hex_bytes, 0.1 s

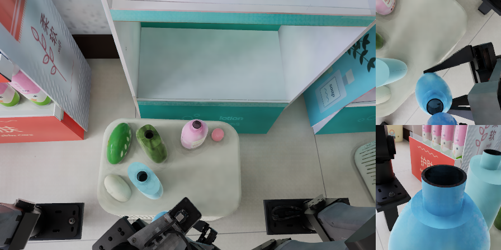R -11 587 -23, -82 16 55, 55 -7 83, 59. L -22 479 -35, 34 90 27, 66 -3 -75, 28. Camera 703, 5 95 31, 100 -5 0

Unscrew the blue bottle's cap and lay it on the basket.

7FE8037FC800800800CBC804805800800800800FFF
